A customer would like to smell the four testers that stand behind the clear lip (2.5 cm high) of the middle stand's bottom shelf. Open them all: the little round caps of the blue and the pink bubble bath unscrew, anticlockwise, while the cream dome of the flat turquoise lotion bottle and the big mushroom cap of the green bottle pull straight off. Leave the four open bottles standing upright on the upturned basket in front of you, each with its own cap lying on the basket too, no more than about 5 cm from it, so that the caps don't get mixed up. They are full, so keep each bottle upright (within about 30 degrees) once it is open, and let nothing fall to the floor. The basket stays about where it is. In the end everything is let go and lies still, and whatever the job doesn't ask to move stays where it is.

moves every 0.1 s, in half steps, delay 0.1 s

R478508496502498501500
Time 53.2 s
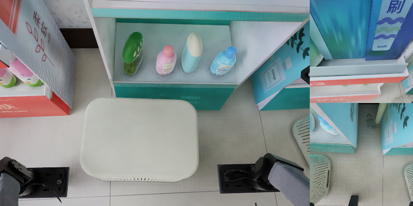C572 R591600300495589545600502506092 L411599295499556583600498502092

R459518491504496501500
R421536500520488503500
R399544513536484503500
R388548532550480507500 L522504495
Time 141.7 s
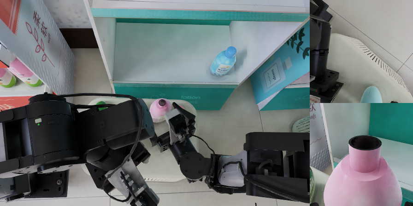C572 R512653293454515587588498547084 L498625253540589479426518435052

R538452452500492500500 L488482484500506500500
R540460467499496496500 L475462469500514500500
R550478482499504487500 L460446456501522498500
R557490488498506483500 L451434452501528498500
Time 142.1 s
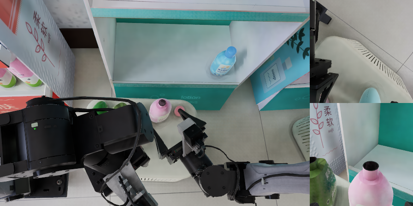C572 R516640284445511583583504555084 L497624250540589478424519438052

R566500495497512481500 L459448466500522500500
R570506500497514481500 L469470477499514504500
R572510509499518481500 L478488488497508505500
R571508513498522483500 L486492490497506505500
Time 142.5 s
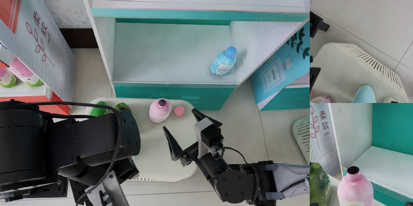C572 R522635283447512584585504553084 L493617246540588476420521444052

R575514530498534485500 L490492491497506503500
R581516546499542489500 L490490491497506503500
R579522569500554494500 L493490494
R577530585501562498500 L497492495
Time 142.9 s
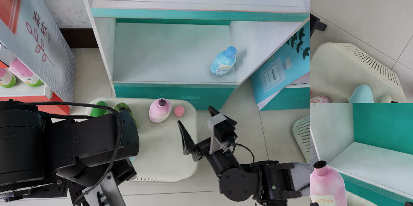C572 R534636288460516590592500540084 L492617246539589475419520445052

R565540583500558500500
R552540578500552506500 L501504498
R545530572504546516500 L502504501
R539520572506542522500 L504504501
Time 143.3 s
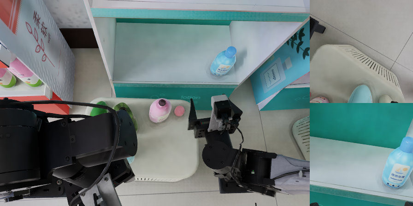C572 R544645302493520598599490509084 L491616245538589474418520447052

R540514568508534523500 L504504501
R540506567510526523500 L504502501
R533500556511512521500 L501500502
R529498547510502517500 L501500502
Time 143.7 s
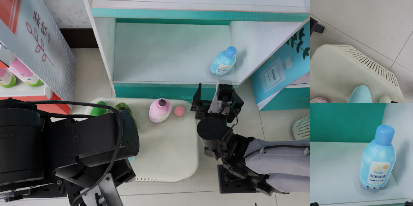C572 R553652314514520597599491487084 L491616245537589474418519447052

R516494535509494515500
R506490531509490513500
R495488517508490508500
R492490506507492506500
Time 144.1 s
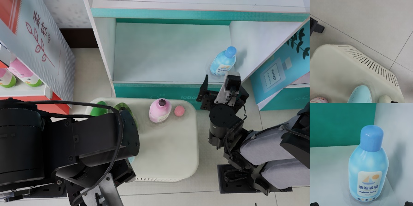C572 R558653320516519597599496484084 L491616245537589474418519447052

R490490499505492505500
R494494498503494503500
R497498497
R499498496
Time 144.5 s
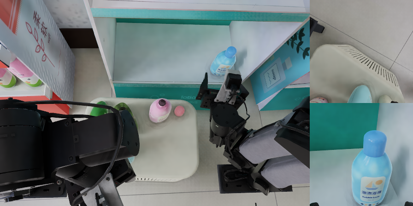C572 R557652321514518597599498487084 L491616245537589474418519447052

hold
hold
hold
hold
